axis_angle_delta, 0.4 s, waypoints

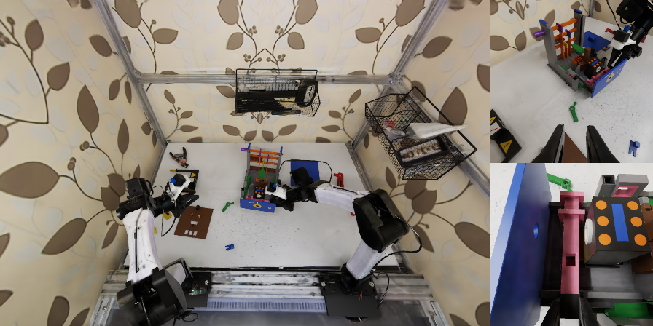R 311 -48 69, 11 68 -72, 99 -16 0, 15. L 246 265 242, 56 -71 -43, -78 -62 1, 22. Camera -127 70 889, 63 1 -78, 1 -100 -1

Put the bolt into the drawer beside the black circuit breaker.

right position: 0.1 0.4 0.1; rotation: 0.99 -0.17 0.01 0.4; gripper: 0.0
left position: 0.0 0.0 0.0; gripper: 2.3
